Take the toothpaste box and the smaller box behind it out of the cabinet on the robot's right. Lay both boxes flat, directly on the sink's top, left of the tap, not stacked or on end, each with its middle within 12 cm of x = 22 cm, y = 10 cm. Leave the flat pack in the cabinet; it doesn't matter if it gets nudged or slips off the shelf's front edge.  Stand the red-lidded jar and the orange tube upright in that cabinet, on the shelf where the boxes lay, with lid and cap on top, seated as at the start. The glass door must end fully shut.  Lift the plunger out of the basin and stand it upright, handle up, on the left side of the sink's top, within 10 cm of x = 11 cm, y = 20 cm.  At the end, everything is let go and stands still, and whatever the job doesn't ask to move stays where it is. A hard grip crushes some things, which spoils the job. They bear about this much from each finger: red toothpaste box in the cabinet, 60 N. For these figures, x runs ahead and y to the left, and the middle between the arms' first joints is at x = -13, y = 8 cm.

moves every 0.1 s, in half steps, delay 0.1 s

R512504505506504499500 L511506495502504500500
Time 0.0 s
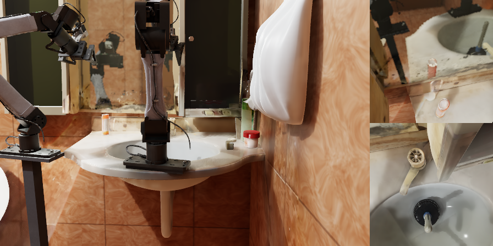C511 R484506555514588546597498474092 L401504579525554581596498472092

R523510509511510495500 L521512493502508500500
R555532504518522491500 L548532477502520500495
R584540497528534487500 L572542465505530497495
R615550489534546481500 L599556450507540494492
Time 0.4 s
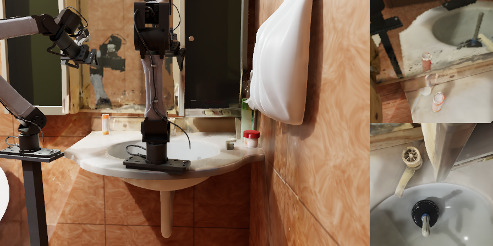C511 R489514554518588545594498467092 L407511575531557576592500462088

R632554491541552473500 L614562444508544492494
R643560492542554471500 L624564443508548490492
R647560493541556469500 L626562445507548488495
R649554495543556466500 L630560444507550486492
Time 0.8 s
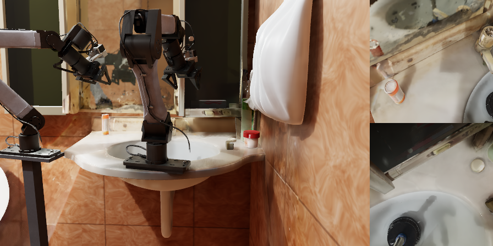C511 R506529548534582546583496445092 L423525565547559565580501441079

R649550495542554464500 L639562437507554486494
R643544492540552463500 L642564433505556486492
R640534491540550463500 L643562430504558484495
R630526493536548464500 L639562431505558486493
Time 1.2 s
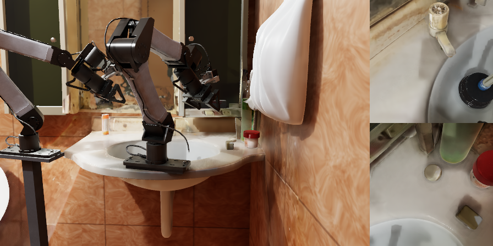C511 R527549542557571541561497421092 L443544553563562547559501419068

R626530490533546467500 L634562428503558487495
R609530489526540471500 L614548438503548487494
R595526486522538474500 L594536447503540487500
R572506490519530479495 L565516465503528487500
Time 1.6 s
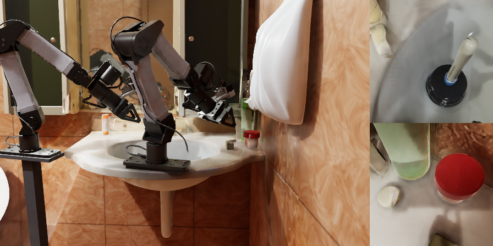C511 R540560539567565534547498412092 L457557545569565531540501408061

R553496490516522481495 L545504476501520489500
R537484492513516484500 L529494486502512491500
R527488491507514488500 L524492488502510491500
R518490491504512491500 L520492489502508493500
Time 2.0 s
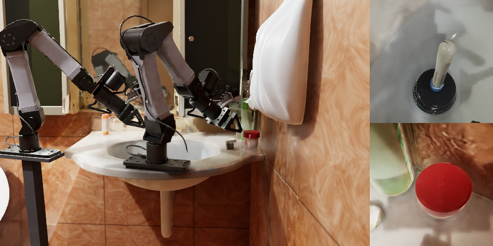C511 R546563539573561532541500409088 L462560542572564526533501406061

R516492490502512493500 L518492491500508494500
R513492488502510493500 L516492492500506494500
R513494488502510493500 L514490492500506494500
R513494488502510493500 L515490494500506494500
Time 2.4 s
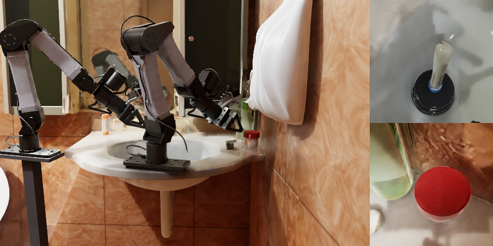C511 R547563539573560532540501408088 L463560542573564525532501405061

R512494489500510494500 L515490494500506494500
R512494491501508496500 L513492495500504494500
R509496494501506496500 L510492498
R505498497 L506494499
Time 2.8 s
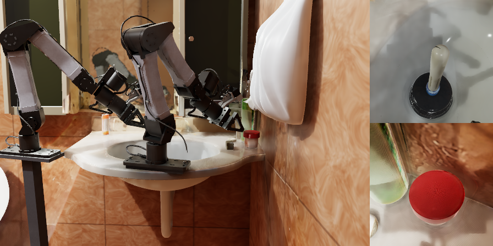C511 R548562538576558530536500407088 L464560541575562524530500405061

L504496499
hold
hold
hold
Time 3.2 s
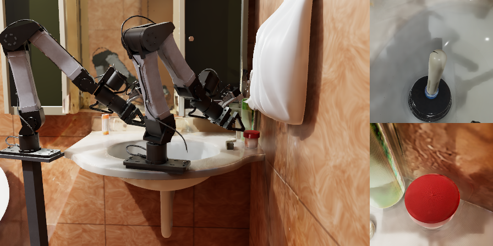C511 R549562537577557529535500406088 L464559541575561523530500405061

hold
R511504503502506500500 L513504503
R522506507504514499500 L529508507501500498500
R541516516504520499492 L552518511
R559512530507524494492 L570522515502500493500
R572504539508518492495 L579524519502498491500
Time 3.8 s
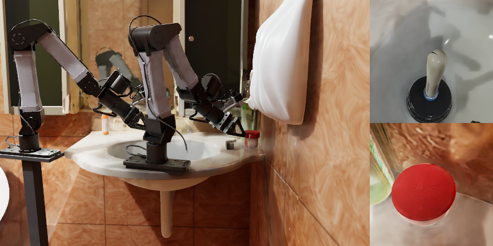C511 R551568537577560522529498404082 L468564542574563523530500405061

R574498539512510489500 L579524519502498491500
R566496531510504489500 L573520518502498493500
R562498523508502492500 L567516518502498493500
R547494523507500494500 L547510515502498493500
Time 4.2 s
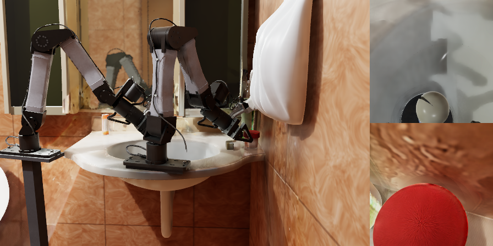C511 R559573540579559517522499402080 L480571544574563523529500404061

R537490524505496495500 L532506512
R524486523505494495500 L518500508
R520488522503494497500 L515496509
R516488521503492497500 L510494508
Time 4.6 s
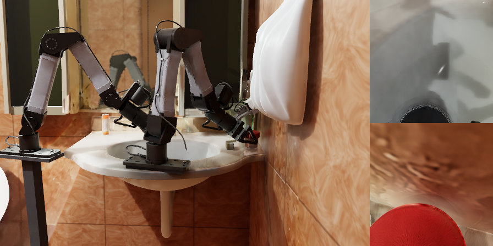C511 R563575540580558516520500402080 L484573545575562523529500404061

R514488521501492498500 L506496507
R512486522501492498500 L504498507
R511488520502492500500 L503498505
R511488520502492500470 L503500505500498502460
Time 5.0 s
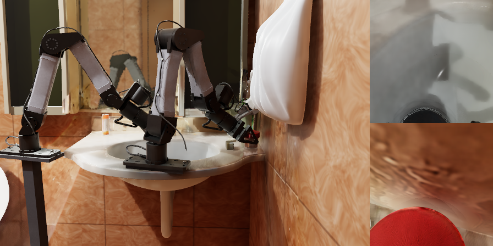C511 R564574540580558516520500402080 L485573545576561523529500404061

R508492516502492500470 L501498506500498502460
R502498510500494502484 L499500504500498502466
R500500506500498500491 L494506501499498502485
R499500504500498500491 L494506501499498502488
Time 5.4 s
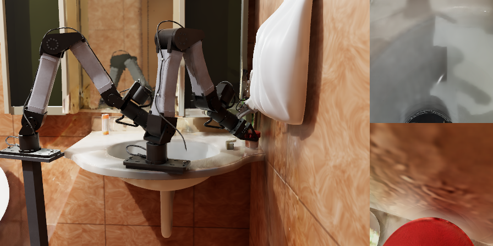C511 R565573542580557519522500403059 L486572546576560524529500404020

R499500502500500500491 L496506501499498502489
L496506501499498502490
L496506501499500502490
L496506499
L496506499
L496504499
L496504499
L496504499
L496504499
L496504499
L496504499
L496504499
L496504499
L498504499
L498504499
L498504499
R493494498497502503490 L491498498498498507490
R486488495495502505490 L486490495497498511490
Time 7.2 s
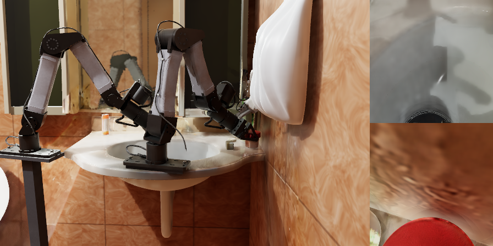C511 R565573542580557519523500403059 L486572546576560524530500405018

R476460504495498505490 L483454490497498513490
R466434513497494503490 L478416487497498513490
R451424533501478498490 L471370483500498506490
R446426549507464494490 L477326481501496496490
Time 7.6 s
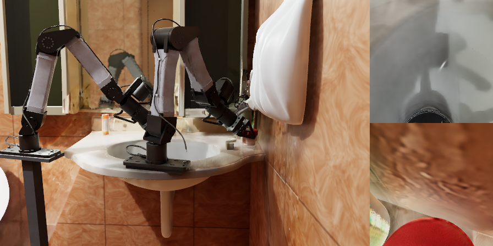C511 R561567545578560521527499404059 L481568544568570523531501405018

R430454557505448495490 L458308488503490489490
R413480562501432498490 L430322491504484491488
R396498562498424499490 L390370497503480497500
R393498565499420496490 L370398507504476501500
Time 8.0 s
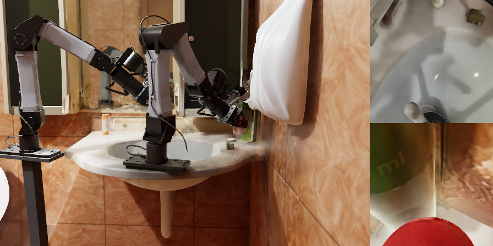C511 R553563552572559537546501411059 L476542542572565525534499406005

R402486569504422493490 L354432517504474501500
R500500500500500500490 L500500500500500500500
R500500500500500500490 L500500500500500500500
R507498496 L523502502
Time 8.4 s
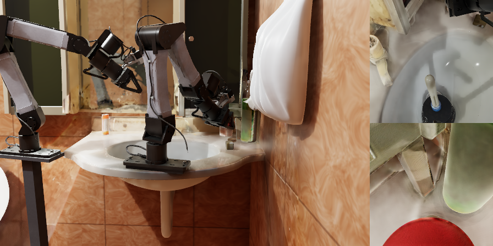C511 R543566557560562551565500424059 L463534542568567530540500408005

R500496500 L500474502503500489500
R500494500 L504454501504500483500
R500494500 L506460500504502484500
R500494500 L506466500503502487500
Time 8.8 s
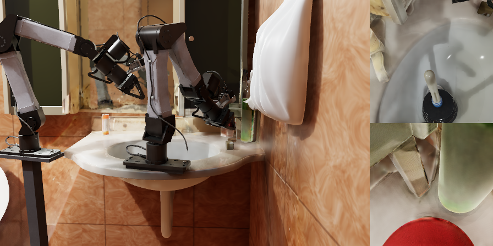C511 R543566557560562550565500424059 L463535542568567530540500408005

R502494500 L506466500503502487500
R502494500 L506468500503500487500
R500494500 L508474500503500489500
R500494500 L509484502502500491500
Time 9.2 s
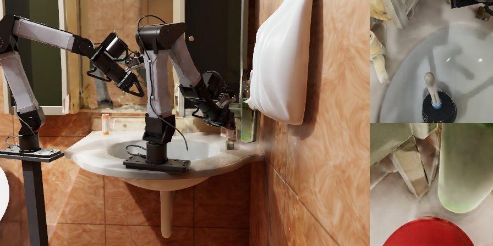C511 R543566557560562550565500424059 L462532542570565530540499408005

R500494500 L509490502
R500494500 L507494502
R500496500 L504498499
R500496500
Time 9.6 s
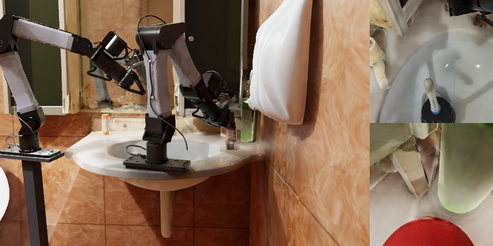C511 R543566557560562550565500424059 L463531542571563530540499408005

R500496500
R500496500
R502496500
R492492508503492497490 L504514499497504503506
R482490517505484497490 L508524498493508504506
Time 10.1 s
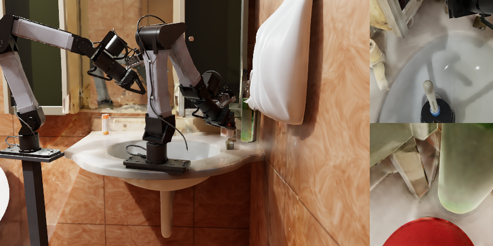C511 R543566557560562551565500424059 L464530542572563530540499408008

R463488532509468494490 L517556502484514510519
R444490546512454491490 L523590511477516516516
R440498548513454493490 L527630518472518526529
R448502548514460492490 L527646518468522529521
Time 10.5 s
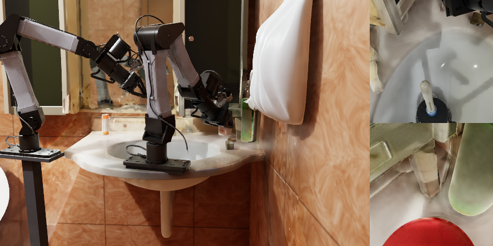C511 R539566560554560559574499433059 L467539545570568522537492408036

R466514538513472495490 L522626513471520524521
R478530528509480496490 L517600508476518519510
R482544519504486499490 L515558500484514510508
R481548513502488501490 L515534500489510505500
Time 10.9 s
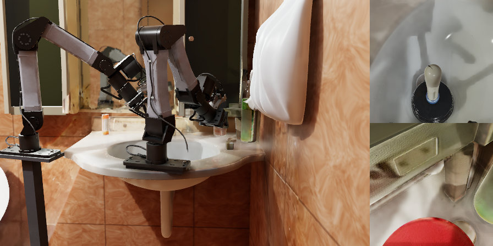C511 R536567562552556565579499438059 L468556548562578510535485407057

R483534513502490501490 L513516501494508501500
R485524514504490501490 L513510503496506501500
R485518512502490501490 L511508503498506500500
R484520510503490503490 L509508502
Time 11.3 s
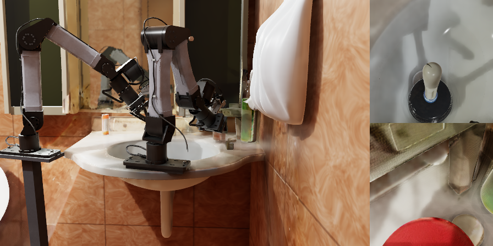C511 R536571563551556565579499439059 L468558548561579507533483407059

R484522508501490504490 L509508502
R483522506501492504490 L507510502
R483522506499492504490 L507510502
R483520506499492504490 L505508503
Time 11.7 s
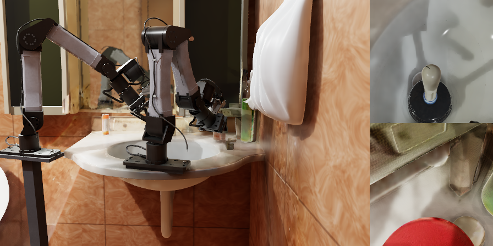C511 R536571563551556565579499439059 L469558548561579506532483407059

R483520506499492504490 L504504501
R485518506499492504490 L501500498
R489510505500494502490
R495504503
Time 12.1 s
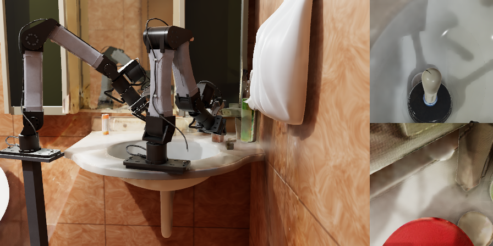C511 R534573564548557567581500441059 L470559549562579505531482406059

R496502501 L498502499
R498504499 L498504499
R498504499 L498504499
L496504499
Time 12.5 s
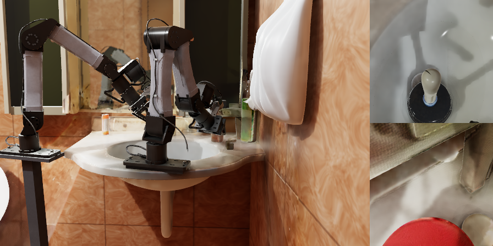C511 R534573564548556568582500442059 L470559549562579505531482406059

L498504499
R500504498
L498502499
hold
R500504498
hold
L511510501500498500500
L524520506503498497500
L541538508505498497500
L557548512508498492500
L565548512510498489500
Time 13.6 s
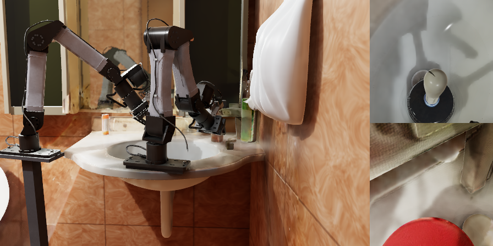C511 R534573564548556568582500442059 L472565549559581504531482407059

L565542512512496489500
L555520513509496487500
L544504511509494487500
L532492512507494488500
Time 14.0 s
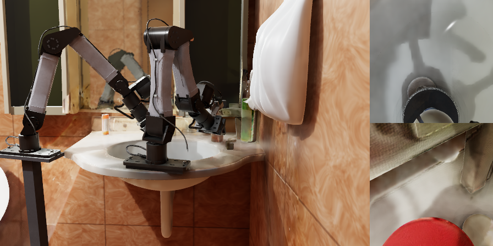C511 R534573564548556568582500442059 L477575548558581503529483406059

L525492510508494490500
L521492509506494492500
L517492508506494492500
L517492508506496492500
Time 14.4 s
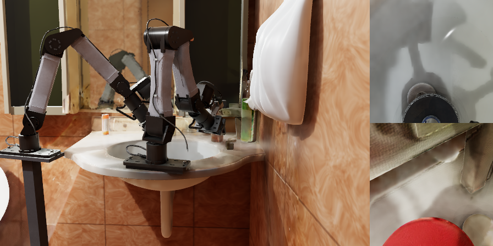C511 R534573564548556568582500442059 L479575549559580504529483406059

L515492509506496492500
L514492507505496495460
L510494506505496495460
L507496504503496497467
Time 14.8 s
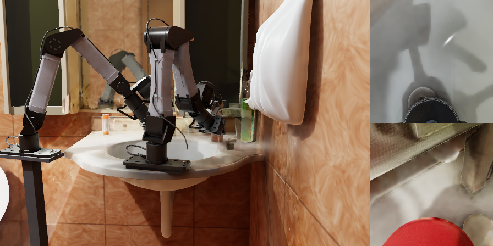C511 R534573564548556568582500442059 L480575549561579506530484406031

L505498503501498498486
L503498503501498498488
L503498503501498498489
L503498503501500498489
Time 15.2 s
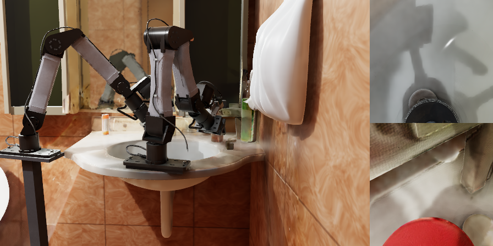C511 R534573564548556568582500442059 L481574550561579508531485406019

L500498500500500500490
hold
hold
hold
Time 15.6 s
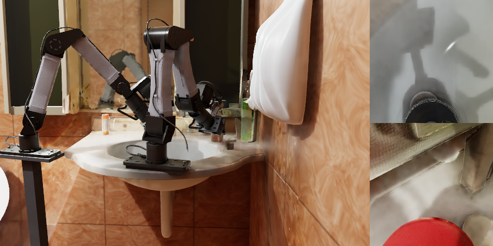C511 R534573564548556568582500442059 L481574550562578508531485406019

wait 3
L493490498503500503490
L489480499505498505490
L486442493514496505490
L483402490519494503490
L474354488526492497490
L472318489529492491490
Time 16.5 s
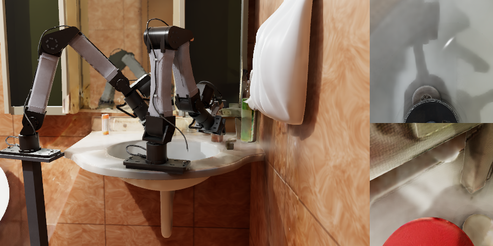C511 R534573564548556568582500442059 L480567547559579514532493406019

L445318494524490488490
L416334495518486489490
L379372502511482495490
L358400503506480499490
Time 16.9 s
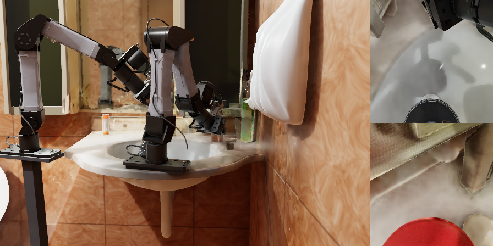C511 R534573564548556568582500442059 L473538546567570524535499406018

L337446507503476503490
L322486513501474510490
L310516522499472513490
L306526525498470515490
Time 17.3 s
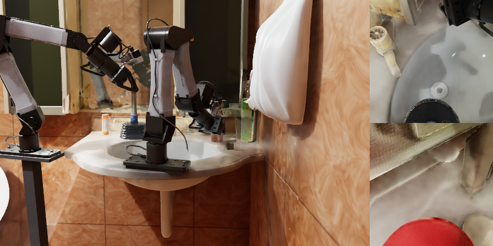C511 R534573564548556568582500442059 L453529545568567531542499409018

L311524522499472513490
L319520518499474511490
L349524516500478506490
L376530509500484506490
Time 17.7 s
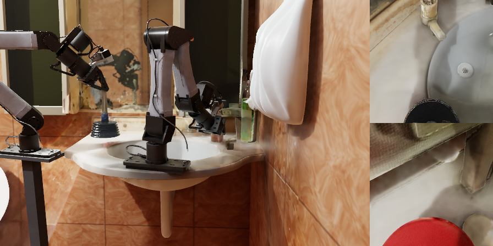C511 R534573564548556568582500442059 L425528551561567543559499419018

L427548498498496507490
L463558491498502507490
L486556487497508505490
L495546489499508502490
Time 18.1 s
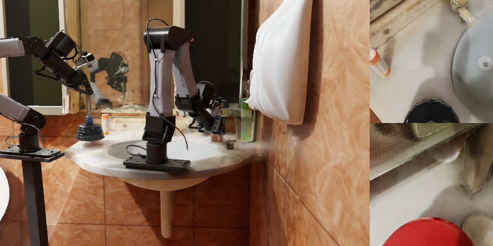C511 R534573564548556568582500442059 L411535553555568548565501424018

L500526494500506498490
L503514497503504497490
L504506499503504495490
L504510499503504495490
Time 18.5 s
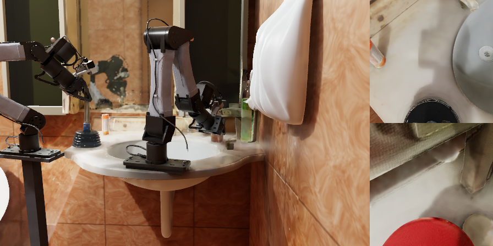C511 R534573564548556568582500442059 L411538552554570547565501424018

L504506501503504495490
L506506499503504495490
L506504500503504495490
L506504500503504497490
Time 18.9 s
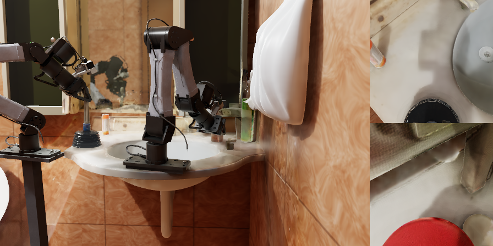C511 R534573564548556568582500442059 L411538552555569547565501424018

L506504500503504497490
L506504500503504497490
L504504501503504495490
L504502501
L504500501
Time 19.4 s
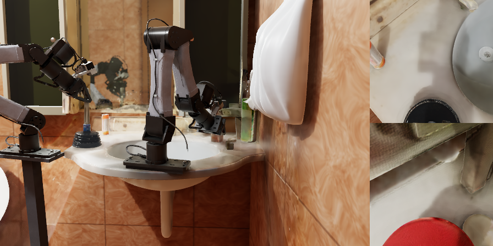C511 R534573564548556568582500442059 L411539552556569547564501423018

L506498500
hold
hold
hold
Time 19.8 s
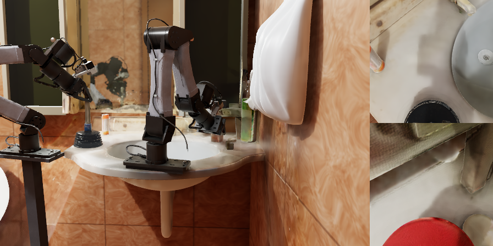C511 R534573564548556568582500442059 L411538552557567548563501423018

L499504496
L499504496
L499504496
L498502499
R500500500500500500527 L495504497497500503540
R500500500500500500527 L495506495497500503540
